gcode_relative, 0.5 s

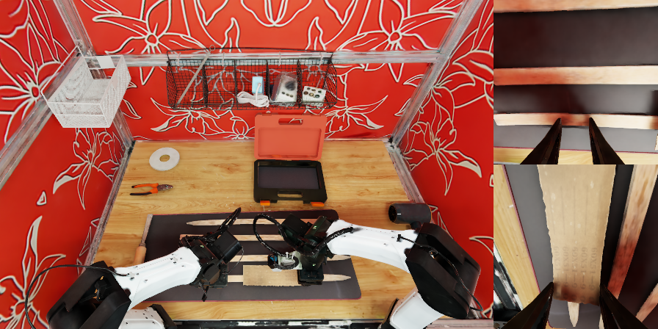R 164 -96 30, -4 4 -100, 100 -3 -4, 58. L 156 181 20, 18 4 -98, 0 -100 -4, 37. Camera -124 69 875, 65 0 -76, -1 -100 -1

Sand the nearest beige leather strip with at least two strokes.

T1 G91 G1 X-1.5 Y-55.6 Z-4.7 A1.4 B-0.2 C0.1 S42.2
T2 G91 G1 X0.0 Y0.0 Z0.0 A0.0 B0.0 C0.0 S37.0
